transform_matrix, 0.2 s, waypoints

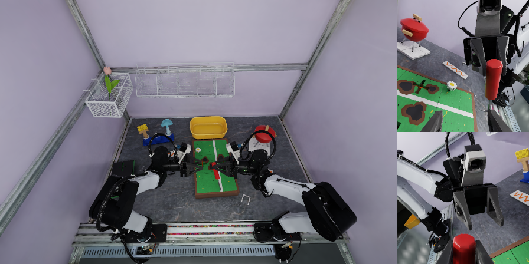R 230 -20 220, 6 100 0, 84 -5 -53, 19. L 253 51 184, 5 -100 -6, -90 -7 43, 47. Camera -118 54 877, 64 0 -77, -1 -100 -1
right matrix: 0.532 0.845 0.057 0.230 -0.033 -0.047 0.998 -0.020 0.846 -0.533 0.003 0.220; gripper: 0.019
left matrix: 0.434 -0.900 0.046 0.253 -0.038 -0.069 -0.997 0.051 0.900 0.431 -0.064 0.184; gripper: 0.047

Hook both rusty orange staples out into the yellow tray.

right matrix: 0.479 0.878 0.019 0.233 -0.061 0.012 0.998 -0.020 0.876 -0.479 0.060 0.230; gripper: 0.000
left matrix: 0.447 -0.894 -0.041 0.243 -0.061 0.016 -0.998 0.041 0.892 0.449 -0.048 0.189; gripper: 0.049
